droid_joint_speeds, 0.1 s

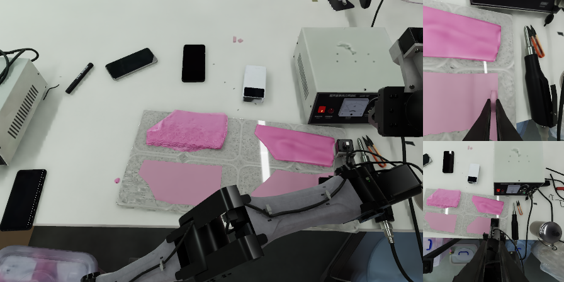R joints -13 75 99 -83 -7 -12, 277 -271 322, 51 2 -86, 2 -100 -1, 22. L joints -70 144 129 -52 -22 -63, 255 -291 60, 48 -21 -85, -10 -98 19, 8. Camera 1 3 701, 51 1 -86, 2 -100 0

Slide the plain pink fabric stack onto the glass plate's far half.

[0.00, 0.00, 0.00, 0.00, 0.00, 0.00, 0.76, -0.01, 0.10, 0.09, 0.01, 0.01, -0.03, 1.00]
